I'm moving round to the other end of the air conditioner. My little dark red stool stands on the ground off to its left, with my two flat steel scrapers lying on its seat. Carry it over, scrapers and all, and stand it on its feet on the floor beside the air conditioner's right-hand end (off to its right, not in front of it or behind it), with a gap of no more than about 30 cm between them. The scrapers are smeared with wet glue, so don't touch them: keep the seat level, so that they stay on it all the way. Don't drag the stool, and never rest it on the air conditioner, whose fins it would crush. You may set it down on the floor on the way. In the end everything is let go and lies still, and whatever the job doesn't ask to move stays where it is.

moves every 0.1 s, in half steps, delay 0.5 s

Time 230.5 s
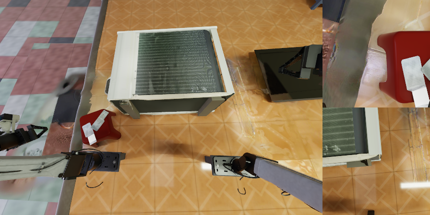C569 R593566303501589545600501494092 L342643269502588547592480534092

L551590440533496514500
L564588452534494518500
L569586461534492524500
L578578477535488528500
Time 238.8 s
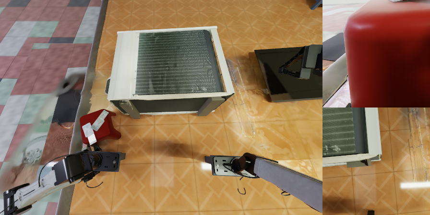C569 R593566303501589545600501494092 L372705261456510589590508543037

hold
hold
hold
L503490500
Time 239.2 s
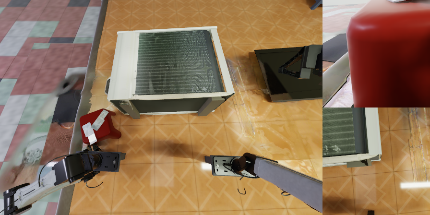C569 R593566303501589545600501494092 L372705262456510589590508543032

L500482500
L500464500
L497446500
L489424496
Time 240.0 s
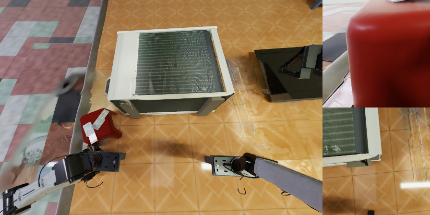C569 R593566303501589545600501494092 L373704262457512590590509542032

L493418504522496494490
L491434502520496496490
L491446502520496499490
L493454501520496499490
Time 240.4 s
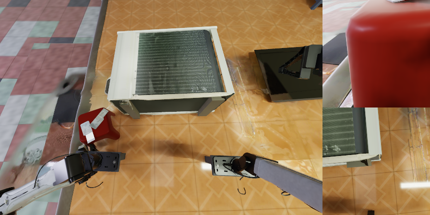C569 R593566303501589545600501494092 L372695261458518589590514540032

L494456502521496497490
L494454502521496500490
L494454502521496500490
L495454504521496500490
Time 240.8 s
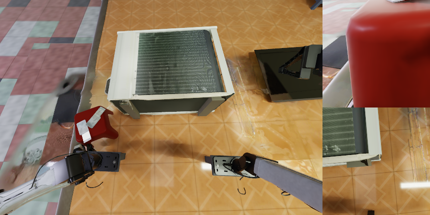C569 R593566303501589545600501494092 L372689261457518589590512541032

L495454504521496500490
L498454504523496499490
L500454506523498496490
L500454506521498497490
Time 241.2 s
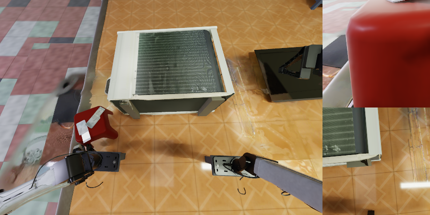C569 R593566303501589545600501495092 L371689261457519588590512541032

L498454504521498500490
L495456504521498503490
L494454502520498504490
L490456501518496505490
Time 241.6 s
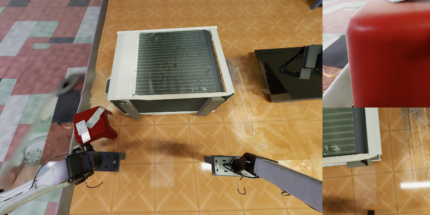C569 R593566303501589545600501495092 L371689261457519588590512542032

L490456501518496505490
L493456501520496504490
L498454504523498499490
L500454506523498499490
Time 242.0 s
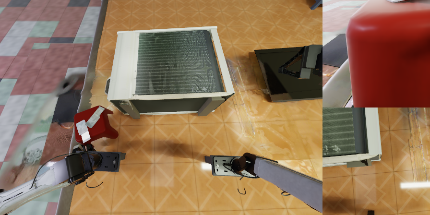C569 R593566303501589545600501495092 L372689262457519588591509542032

L494454502521498503490
L490454501519496507490
L489456499518496508490
L489454499519496507490
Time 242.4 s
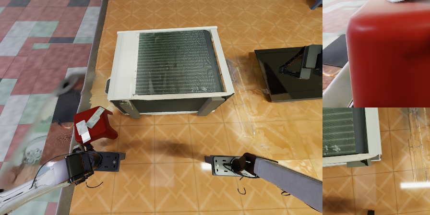C569 R593566303501589545600501494092 L371689261457519588590511542032

L494454502523496502490
L494454502523496502490
L489446502523498502490
L486436505523500502490
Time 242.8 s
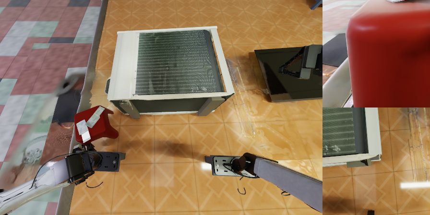C569 R593566303501589545600501495092 L372689262457519588590510542032

L476420505523502502490
L470406505521502500490
L461392507524504497490
L458384510526506493490
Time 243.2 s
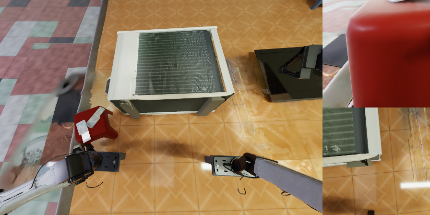C569 R593566303501589545600501495092 L371689261457520588590511542032

L459376517526508490490
L462370523528510489490
L468364530528514483490
L475362538528516478490
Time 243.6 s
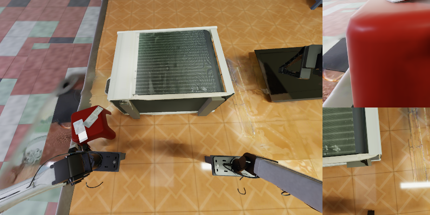C569 R593566303501589545600501495092 L368683261458520589591515539032

L476354545525520483490
L478352551522522483490
L485350558520522483490
L489348563517522486490
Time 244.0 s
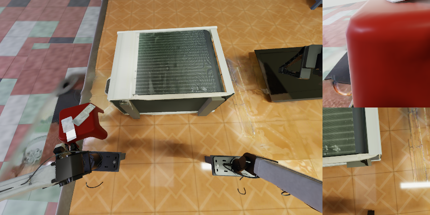C569 R593566303501589545600501495092 L359669263461518590591519536032

L495354568515520484490
L498356571514520485490
L506364577511520485490
L510366579509518486490
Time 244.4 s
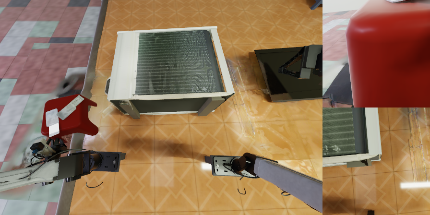C569 R593566303501589545600501495092 L352650269468515594594515530032

L515372585508518491490
L517374589508518493490
L522380595507518496490
L524380598507518499490
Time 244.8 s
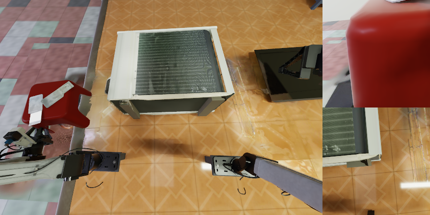C569 R593566303501589545600501495092 L351629281479513597597512520032

R489504502504496502500 L537390600507518502490
R476510503507494502500 L543392601508518503490
R456518501512488505500 L554402602510520505490
R436518500518484508500 L560408602510520505490
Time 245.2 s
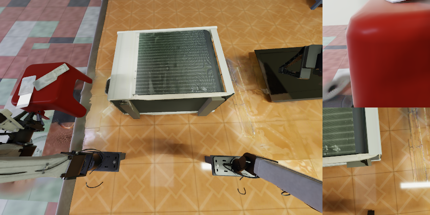C569 R593566303501589545600501495092 L355614296492512599599506508032

R415524500523480514500 L568420600510520505490
R399530500526476517500 L574424597510518505490
R390538498526474520500 L583432592511518506490
R388540497526474520500 L586438590511518506490
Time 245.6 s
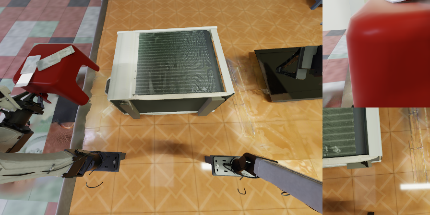C569 R591568304501589546600501497092 L364603313506511599600504493032

R390542495524474521500 L589446584510518505490
R391542494523474520500 L591452583511518504490
R397542494521476518500 L594464577510518502490
R400542495520476517500 L598470573508516501490
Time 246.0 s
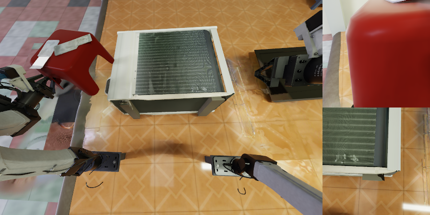C569 R578572306491581558599504511092 L379599330523512597597503477032

R410542497519480515500 L602464568511516501490
R415542497517480514500 L603458567514516501490
R422540496516482512500 L606456561514514501490
R428538496515484511500 L609456559513514499490
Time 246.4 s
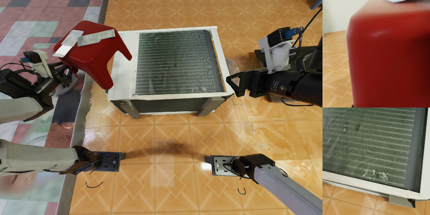C569 R559579308473567569595508530092 L399598342538513592592504461032

R432538498514484509500 L613452553514514498490
R436544500512486508500 L614450549516514497490
R448542498510488505500 L616448542516512497490
R458538497505490503500 L619446537514512495490
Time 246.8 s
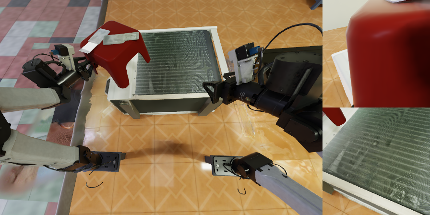C569 R542584309456554572588510546092 L420602351551514585585504448032

R469528498504494502500 L617444531516510494490
R475522498504494502500 L614444528516510494490
R487518498 L598442524516508494490
R496514498 L583440523516504491490
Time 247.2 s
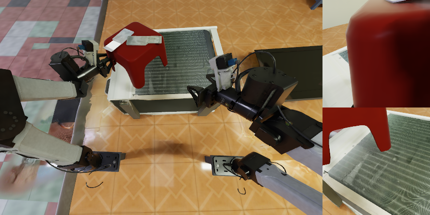C569 R530588309445541572582509557092 L442604356562516577577504436032

R499510496 L559436523516500491490
R499508496 L544436523515498490490
R499508496 L521434524515496490490
R499506496 L507432526515494490490
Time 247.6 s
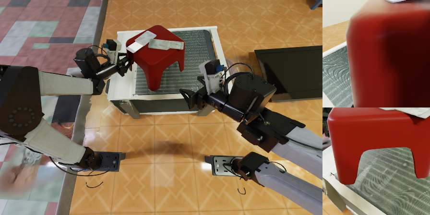C569 R524592310440537571578509561092 L464606357571517568569505428032

R497506497 L500432527515494490490
R497506497 L500430524515494490490
R497506497 L500432524515494490490
R499506496 L500432524515494490490
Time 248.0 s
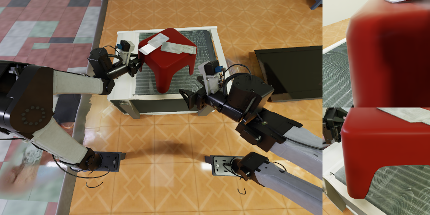C569 R524592310440538571578509561092 L475607356574517565565505424032

R499506496 L501432523515494490490
R500506497 L500432521515496490490
R499504498 L500432521515496490490
R499504498 L501432520515496490490
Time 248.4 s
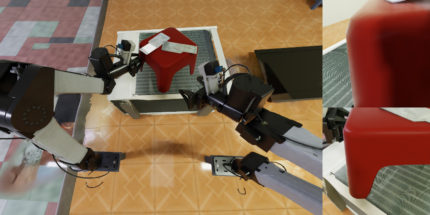C569 R524592310440537571578509561092 L476607357574517565565506424032

R499504498 L501432520515496490490
R499504498 L501432520515496490490
R499504498 L501432520515496490490
R500504497 L500432521515496490490
R502504499 L500438518513496491490
L499454511510496494490
L498464507509498495490
L500464506509498495490
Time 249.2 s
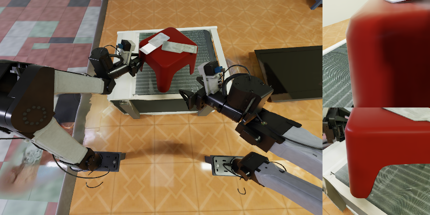C569 R524593310440537571578509562092 L475607357574517565565506425032

L500466506509498495490
L500466506507498496490
L500468506507498496490
L500468506507498496490
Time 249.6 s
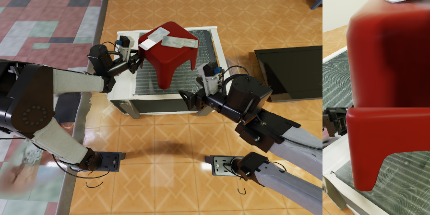C569 R523593309440538571578509562092 L476603359574514566566506425032

L500468506507498496490
L500468506507498496490
L500468506507498496490
L500470506507498496490
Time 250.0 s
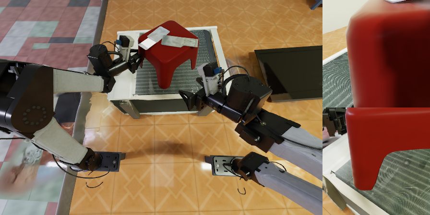C569 R524593309440538571578509562092 L476603359574513567566506425032

L498472504506498498490
L498480501
L500482500
L500482500
R493502504 L500486500
R487508509 L500488500
R473518515501498502500 L500490500
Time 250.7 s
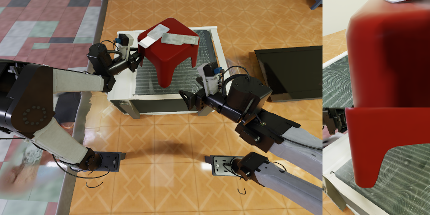C569 R524593309440538571578508562092 L476601360573511567567506426032

R465526520503498503500 L500494500
R453536528501498502500 L500498500501500502490
R446544536498498501500 L499504498
R442540546498498501500 L499506498
R440520550 L499508498
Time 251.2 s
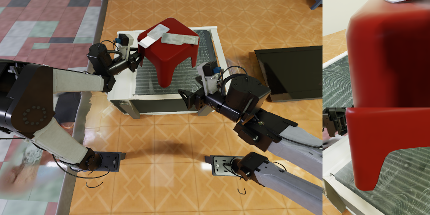C569 R522593311440536571578508562092 L476601360573511567567506426032

R450496543502500506500 L499510498
R458484540504500507500 L499510498
R462482538504500507500 L499510498
R461484537502500506500 L499510498
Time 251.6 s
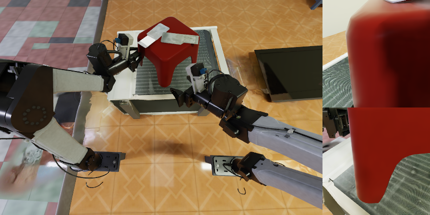C569 R515600315438534571577507564092 L476600360573510567567507426032

R471484525 L499510498
R474484522 L499510498
R476482524502500506500 L500510497
R473482524502500506500 L499510498
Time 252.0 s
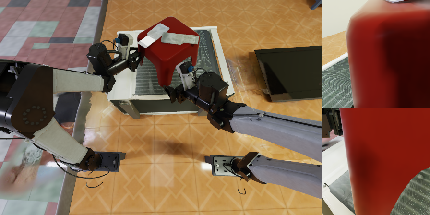C569 R508603322438534571576507564092 L476600360573510567567507426032

R474484522 L499510498
R476484521 L499510498
R476484521 L499510498
R476484521 L500510497
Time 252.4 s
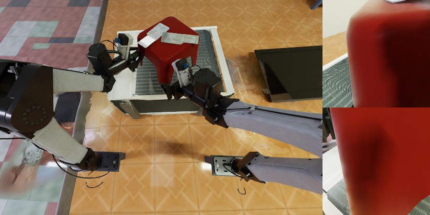C569 R505604325438533571576506564092 L476600360573510567567507426032

R479484518500500506460 L499510498
R482484513500500506460 L499510498
R485484510500500506460 L499510498
R487486509500500506460 L499510498
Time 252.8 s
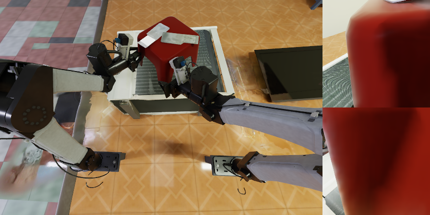C569 R503604327438533571576506564092 L476600360573510567567507426032

R487486509501500504460 L499510498
R491488511500502503471 L500510497
R492488512500502503471 L500510497
R492488512500502503471 L500510497
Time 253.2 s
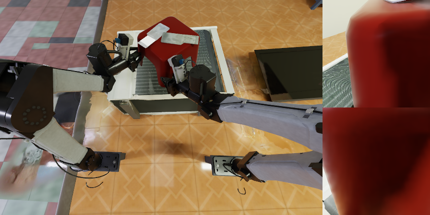C569 R502603329438532571576507564048 L476600360573510567567508426032

R492488512 L500510497
R492486512 L500508497
R492486512 L500508497
R492486512 L500506497
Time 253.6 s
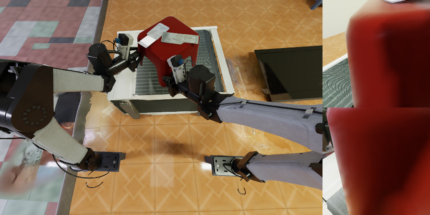C569 R501603328437533570576507565030 L476600360573510567567508426031

R492486512 L500506497
R492486512 L500506497
R492486512 L500506497
R492486512 L500506497
R494486511 L502506496
R495486510 L505506496
R497486508 L506506495
R497486508 L506506495
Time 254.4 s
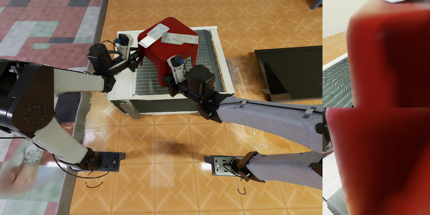C569 R501604328437533570576508564030 L475601360573510567567507426031

R497486508 L506506495
R497486508 L506506495
R497486508 L506506495
R498486507 L506506495
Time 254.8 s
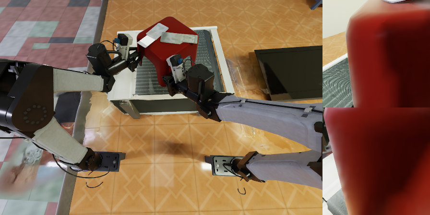C569 R501604329437533570576508565030 L475601361573510568568508427031

R498486507 L506506495
R500494503 L500506497
R500500500500500500490 L492508499500500500490
R500494500 L483512496500500500540
R500486500 L478514493500500500540
R500482500 L471518485498500501540
R496474501507498502490 L466520479496502501516
R511468506510498502490 L449518472496500501509
R528462510514502504490 L440512465
R556460515515504505490 L434500454
R587460517515508505490 L431490449
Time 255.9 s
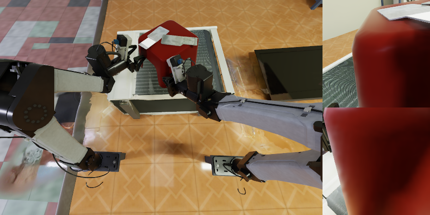C569 R501606328438537569577510563030 L474601360573508568567508426072

R616456518517512504490 L436488447
R628442519520514504490 L443490449
R631432519522512504490 L456492459
R629434517524510503490 L465494466
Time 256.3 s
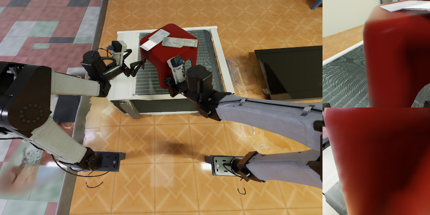C569 R503608329439540569578511562030 L468604355573509567567507426084

R628446513523508502490 L479500479
R625454510521506500490 L485504486
R621456508520504499490 L488506492
R617450509521502497490 L486506493
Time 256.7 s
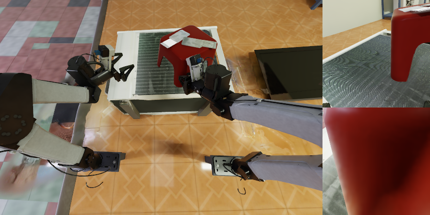C569 R524610333449541575585513551030 L458602348573508568568506427084

R617446509523502496490 L486504493
R616448511523502496490 L485506495
R614448512522502494490 L485506495500496506500
R614450518522502494490 L485506495500496506500
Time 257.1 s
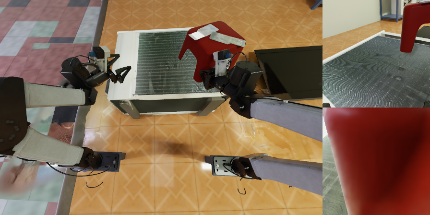C569 R549609338460540583591514538030 L456600346574508567566506426084

R614450528522500492490 L485506495
R617450531521500490490 L485506495
R617450531521502490490 L485508495
R617452531522502489490 L489504496
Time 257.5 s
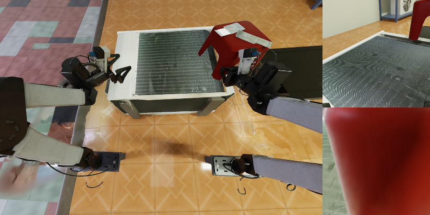C569 R573608341470538587595515526030 L457600345574508566566506425084

R617464531521502487490 L492504497
R617474531519502489490 L490506498
R611494530518502487490 L490504498
R606508530519502486490 L490504498
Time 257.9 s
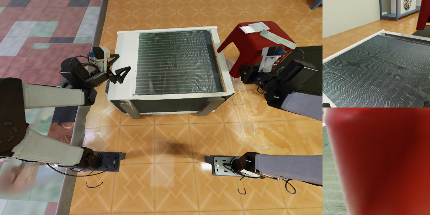C569 R596609344479538590597517515030 L456600345574508567566507426084

R589534529517500486490 L490504498
R575554525514500485490 L492504497
R551572522512498487490 L493504498
R537580521511496485490 L493504498
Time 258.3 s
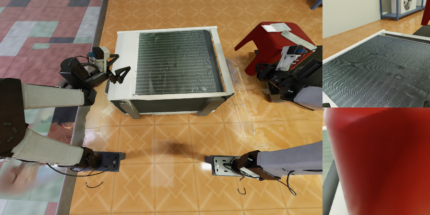C569 R618612348489537592598518504030 L456600345574508567566507426084

R521586518509496486490 L494504500
R514588517509496486490 L494504500
R510590515509496486490 L494504500
R506594516509496486490 L494504500
